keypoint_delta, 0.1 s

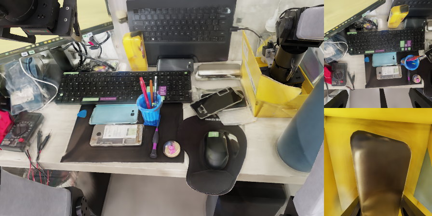R 304 501 464, 11 98 16, 99 -12 3, 54. L -219 228 379, 5 88 47, 100 -2 -8, 92. Camera 530, -4 77 64, 100 5 0

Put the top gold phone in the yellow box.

R500500500508499500492501500 L500500500505500499496500500
